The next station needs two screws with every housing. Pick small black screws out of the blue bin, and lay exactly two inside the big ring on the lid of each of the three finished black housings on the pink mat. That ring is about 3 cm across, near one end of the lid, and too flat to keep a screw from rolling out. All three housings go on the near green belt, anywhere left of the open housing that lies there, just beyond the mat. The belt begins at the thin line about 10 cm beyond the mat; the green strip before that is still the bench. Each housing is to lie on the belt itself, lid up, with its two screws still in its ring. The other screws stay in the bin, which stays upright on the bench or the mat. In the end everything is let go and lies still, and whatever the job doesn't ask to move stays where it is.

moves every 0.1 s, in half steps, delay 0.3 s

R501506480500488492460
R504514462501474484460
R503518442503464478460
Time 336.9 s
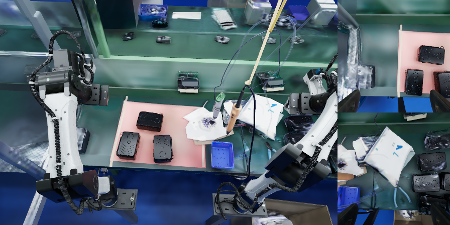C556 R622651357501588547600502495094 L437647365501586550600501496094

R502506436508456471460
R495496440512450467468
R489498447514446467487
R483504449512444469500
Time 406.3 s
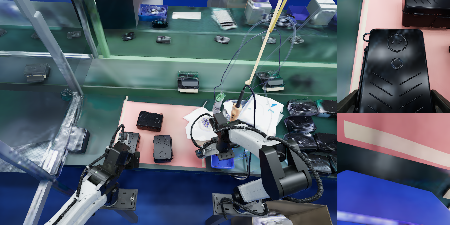C556 R563721340507600504478498597003 L459715342509570571599500488094

R498504506
R498504506 L500500500502500500494
R498504506 L500500500502500500494
R498504506 L500500500500500500488
R498504506 L500500500500500502488
R498504506 L502500500498502500488
R498504506 L500500500498500500488
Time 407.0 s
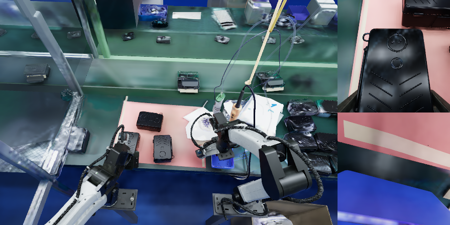C556 R563721340507600504478498597003 L459715342508570571599500489087

R498504506 L500500500498500500494
R498504506 L502500500498502500494
R498504506 L502484500498502500494
R498504506 L502468498498502500504
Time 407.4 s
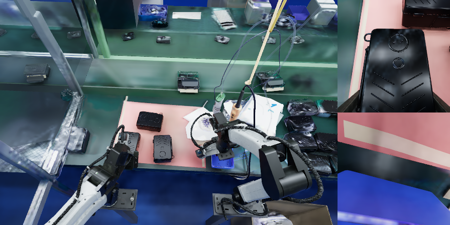C556 R563721340507600504478498597003 L459715342508569571599500488084

R498494506 L502446498
R498482506 L502426498
R498468506 L502412502
R499454510 L502412502
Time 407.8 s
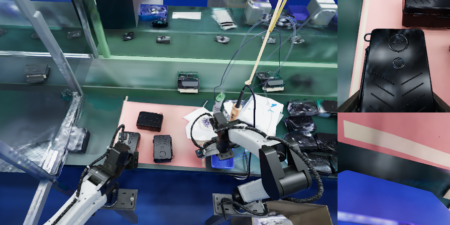C556 R563721340507600504478498597003 L459714342508570571599501488084

R499440510 L495422516
R498428506 L490432529
R500426500 L483452553
R502428494 L488462573504506500500
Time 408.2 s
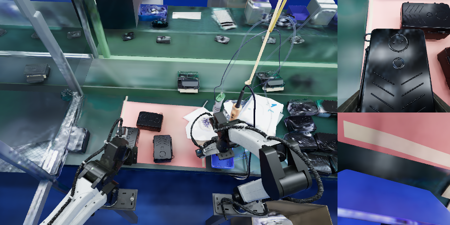C556 R562720341507600504478497597003 L459703343508570571599500489084

R504442492 L500464568510510497500
R501442490 L507452584518514495500
R499440490 L505442598524514493500
R498442492 L501436596526510495500
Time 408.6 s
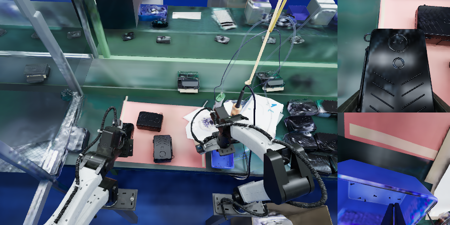C556 R562713343506600506478495597003 L453702348501576564600502495084

R492442492 L500438602526510495500
R485444491 L498444604524512495500
R485446491 L495440598526510497500
R477448491500504502500 L494440605526508497500
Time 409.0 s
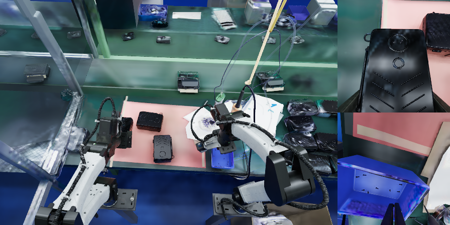C556 R561709342507600505478496597003 L451703357502578562600501494084

R471454490498506502500 L494442609526510497500
R471458490498506502500 L490446605524508497500
R465466488498508502500 L488448609524506499500
R459474486496512502500 L488448611522506499500
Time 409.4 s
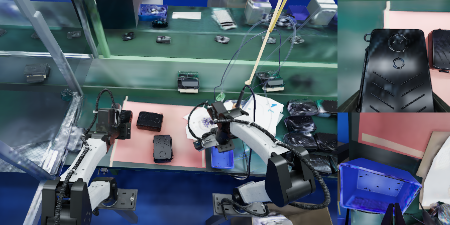C556 R558705342506600506477496597003 L449703368504578563600501494084

R453478489494512502500 L486450611522506499500
R451478491494514502500 L482452613522506499500
R450478493496514502500 L480454613520506499500
R447478491496514504500 L480456615520506499500
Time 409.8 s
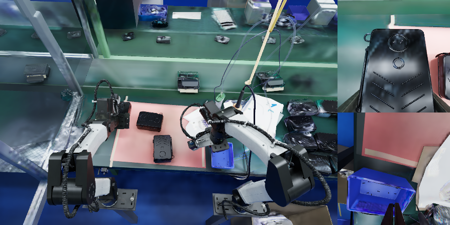C556 R553703342506600506478495597003 L447704379504577563600500494084

R447478491496514504500 L481458617520506499500
R447478491496514504500 L480460615518506499500
R445478489494514504500 L478462615518506499500
R463478490494512504500 L485462585516506499500
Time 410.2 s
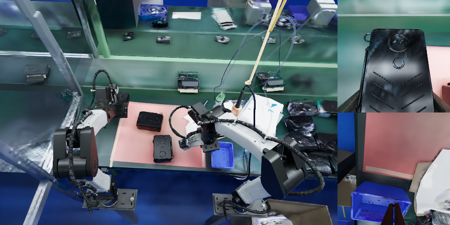C556 R543703341506600505482496598003 L443704395503576565600501495084

R463478490494512504500 L485464583516506499500
R457478488494512504500 L483466587514506499500
R445478489494510506500 L480470603514506497500
R439480487492512506500 L476472606512504497500
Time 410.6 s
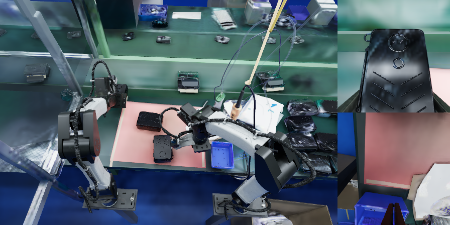C556 R536703341506600505486496599003 L439704408503575566600501495084

R437482487492514506500 L478476599510504497500
R443480487492512506500 L481478585508506498500
R439482487492512506500 L481482581506506498500
R435482488490514507500 L479486581504504498500
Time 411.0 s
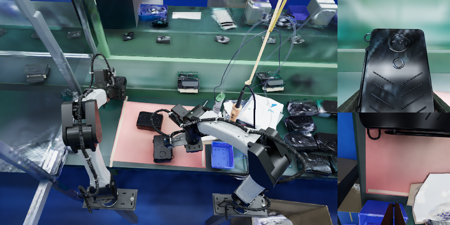C556 R528703341506600505490496599003 L436704422502573568600501496084

R445482489490512505500 L482488569
R443482487490512505500 L484490567
R447482485490514505500 L483492561
R449482487492512504500 L483490559
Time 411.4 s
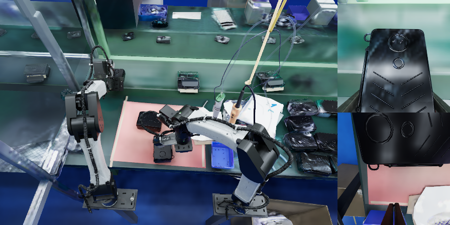C556 R518703341504600504494496600003 L433704435502571570600501496084

R455484486490510505500 L485494551
R463484486490510505500 L486496541
R467484488490510505500 L490496537
R471482488492508502500 L490496531
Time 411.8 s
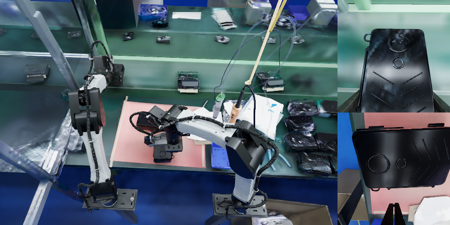C556 R509704341503600504499496600003 L430705444501571570600501497084

R475482487492506502500 L491492527
R479482487492504502500 L491490525
R483482487492504502500 L493488522
R483482489492504502500 L493488522504504498500
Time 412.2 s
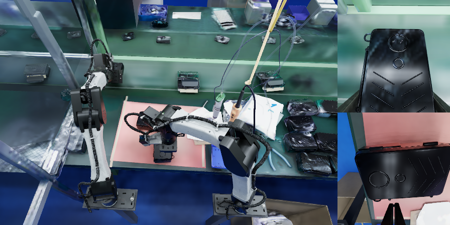C556 R504704341503600503502497600003 L429707449501572570600501497084

R479482489492504502500 L493490524
R483482489492502502500 L493490522504504500500
R487482489492502502500 L495488516
R495482488492502502500 L495486510
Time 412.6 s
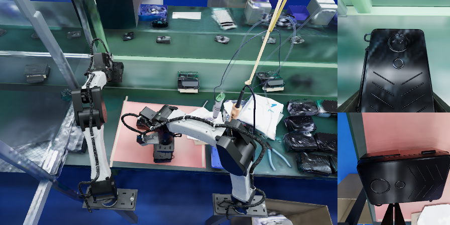C556 R502704341502600503504497600003 L428708451501572570600501497084

R495482488492502502500 L495484510
R495482488492500502500 L495484510504504498500
R495482488492500502500 L495482510504504498500
R497484490492500502500 L497484510
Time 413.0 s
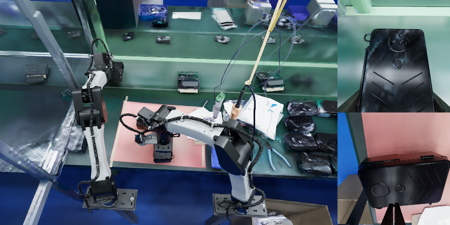C556 R500705341502600503505497600003 L428709452501572569600501497084

R500490492 L498490506
R502496494
L504506498
L504506498
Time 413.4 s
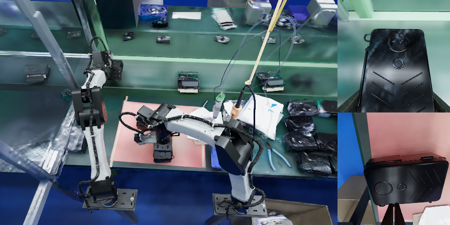C556 R500702340501600500505500600002 L427707454502571571600501496084

hold
R500500504
R500500504
R500500504
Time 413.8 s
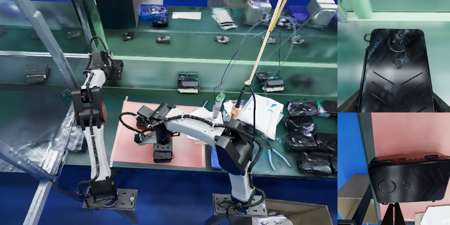C556 R500702339501600498505501600002 L427707454503571571600500495084

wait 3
R496506498 L500518500
R492510494 L500530500
R490514495 L498540500
R490514495 L500542500
R487518491 L500538500
R485520491 L498528502
R485524489 L498520504
R489528489 L498518504
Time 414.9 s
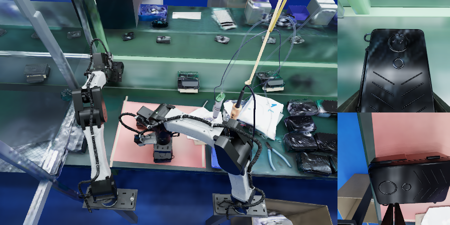C556 R500703339502600498505502600002 L428711454504572570600500495084

R493532490 L498522502
R494532492 L500526500
R494528494 L500526500
R496522494 L500522500
